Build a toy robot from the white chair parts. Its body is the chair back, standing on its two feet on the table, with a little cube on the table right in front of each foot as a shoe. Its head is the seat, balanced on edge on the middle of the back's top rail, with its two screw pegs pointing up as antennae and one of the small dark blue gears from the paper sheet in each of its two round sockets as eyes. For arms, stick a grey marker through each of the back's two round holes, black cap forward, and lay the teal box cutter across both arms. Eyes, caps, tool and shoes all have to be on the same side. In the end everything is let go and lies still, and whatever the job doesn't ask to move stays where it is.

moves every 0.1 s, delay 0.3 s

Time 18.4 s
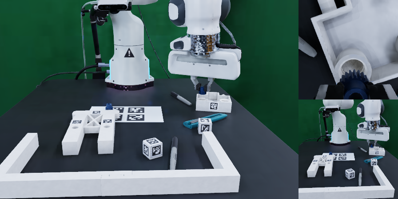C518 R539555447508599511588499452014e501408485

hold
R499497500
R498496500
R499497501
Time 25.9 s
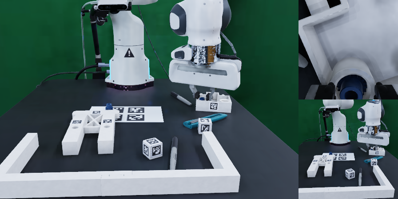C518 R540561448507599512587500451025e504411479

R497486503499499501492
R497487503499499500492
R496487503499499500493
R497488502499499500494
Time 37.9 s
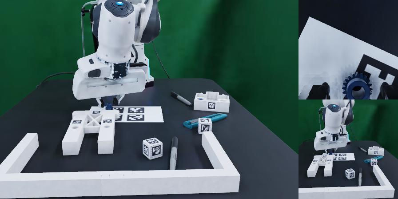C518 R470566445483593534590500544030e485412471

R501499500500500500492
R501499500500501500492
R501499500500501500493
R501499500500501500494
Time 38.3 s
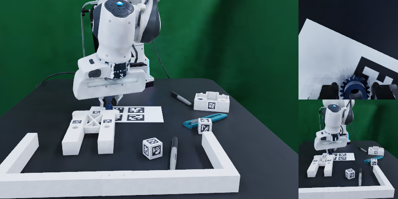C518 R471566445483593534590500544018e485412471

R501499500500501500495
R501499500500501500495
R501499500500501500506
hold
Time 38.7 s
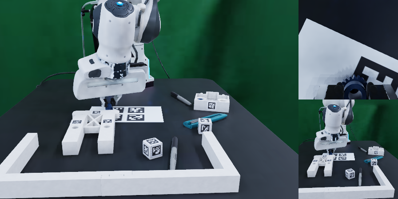C518 R471566445483593534590500544014e485412471

hold
hold
R500495500
R500491500
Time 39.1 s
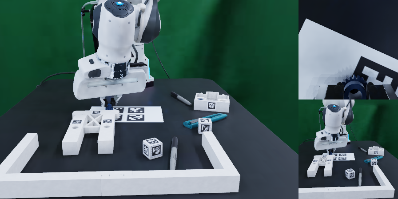C518 R471566445484593534590500544014e485412471

R503480500
R506469500
R519460499499504500500
R532454500499507500500
R555460503498512500500
R572467505499515500500
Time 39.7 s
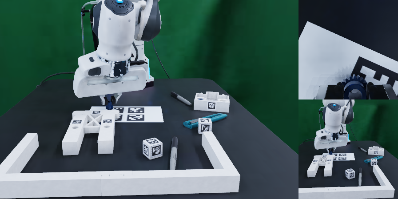C518 R472562444484592535590500543014e485410475

R584477506499518500500
R589485505499520500500
R590490503500521501500
R590492500500521501500
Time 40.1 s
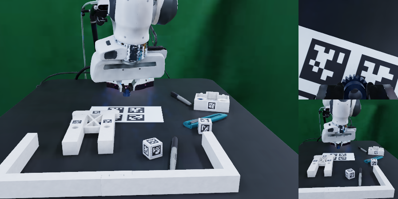C518 R491553445490593537596499528014e487405485

R591493497501522501500
R591495496501522501500
R587501495502521501500
R584507495502520501500
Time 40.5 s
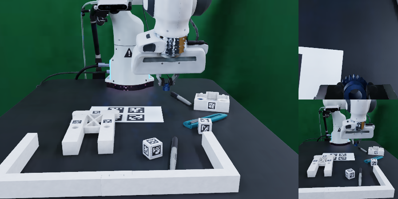C518 R523549447500593536600499503014e494405489

R569516493502516501500
R557523492502513501500
R537528490501508501500
R523529490500505501500
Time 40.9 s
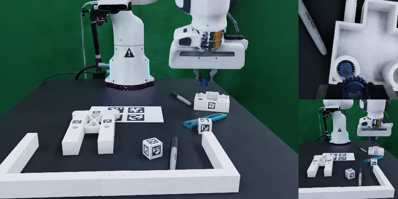C518 R545547448507593536599498485014e500406487

R513524490500503500500
R508518492
R507512493
R506507494
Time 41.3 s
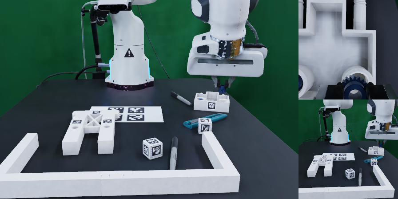C518 R553554447509593536598499478014e505410482

R505505494
R505505495
R504505495
R504505495
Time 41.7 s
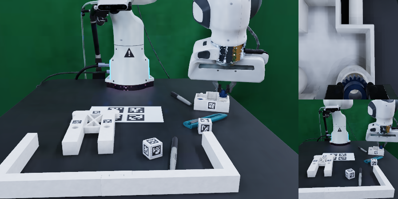C518 R554555446510593536597499477014e507412480

R504505496
R503505497
R502504498
R501502499
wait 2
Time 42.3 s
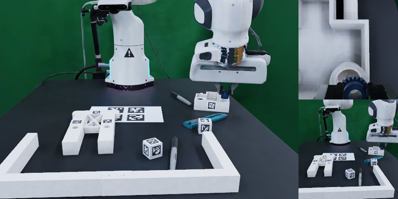C518 R555557445510593536597499477014e508413479

R499498500
R499498501
R499498501
R499498501
R499498501
R499498501
R499498501
R499498501
R499498501
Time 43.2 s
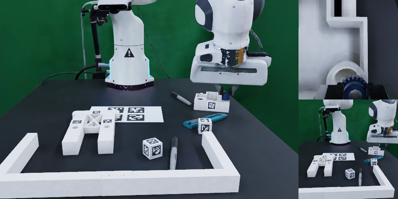C518 R555557445510593536597498478014e508413478

R499498501
R499498501
R499498501
R499498501
R499498501
R498499501
R498499501
R498500501
R498500501
R498501501500500501500
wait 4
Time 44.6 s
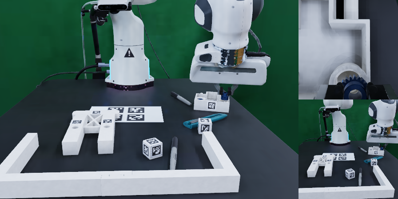C518 R554557446509593536597499478014e508413478

R499501499
R499502499
R499504500
R499506500501500501500
R499508500
R499510500
R500511499
R500511499
R501511498
R501511498
R501511498
R501511498
R501511498
R501510498
R502507498
R503504497
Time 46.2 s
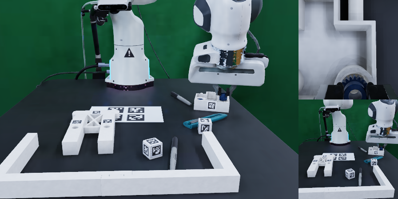C518 R554559446509593537597500477014e509414478

R503501497
R502499498
R501498499
hold
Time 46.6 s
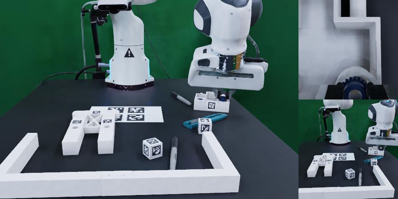C518 R554561446509593537597500477014e510415476

R499498501
R499498501
R499498501
R499498501
R499498501
R499498501
R499498501
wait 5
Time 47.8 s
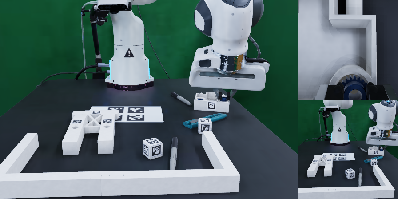C518 R554560446509592537597500478014e510415476

hold
R500498500500500500514
R500498500500500500511
R500498500500500500505
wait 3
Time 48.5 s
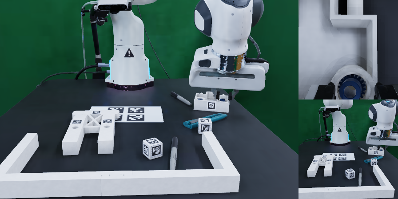C518 R554560446509592537597500477025e510415476

R500499501499500500500
R499499501498500501500
R499498501494500502500
R499497501491500503500
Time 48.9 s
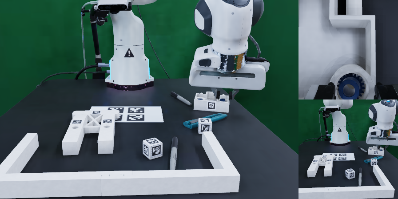C518 R555560446509592537597500478025e510415476

R498495502486500504500
R499493503483501505500
R498492504483501505500
R498491504484501505500
R497493503487501504500
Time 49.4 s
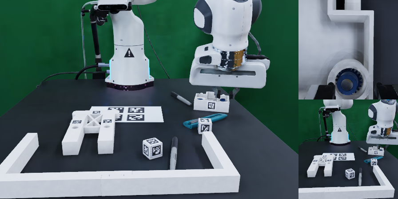C518 R555559445507596526598499478025e510413480

R497494501490501503500
R497497500494501502495
R497498499496501501495
R498499499497501501492
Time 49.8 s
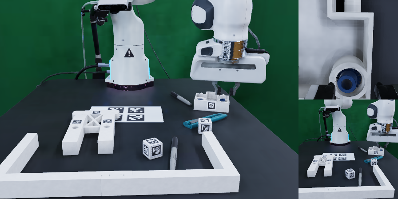C518 R555557446504599516598500478025e510411483

R498500499497501501492
R499500500498500501493
R500500501499500500494
R500499501500500500495
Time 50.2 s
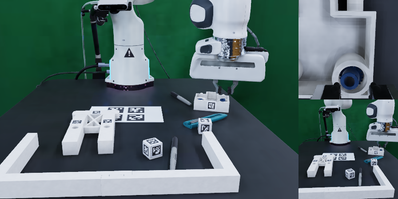C518 R554557446503599513597500478015e510411485

hold
hold
hold
hold
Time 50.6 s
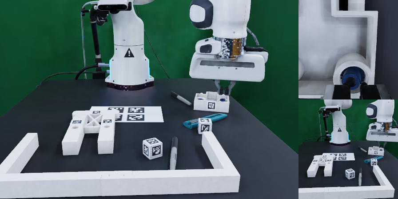C518 R554557446503599512597500478005e511411485

hold
R500501500499500500500
R500503500
R500505500497500501500
R501508500496500501500
R501512500495500501500
R501515500494500501500
R501518499494500502500
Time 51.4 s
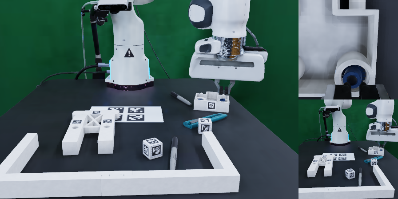C518 R554557446502599510597500477005e511411486

R501520499495500502500
R502522498496499502500
R502523497496499502500
R501524496497500502500
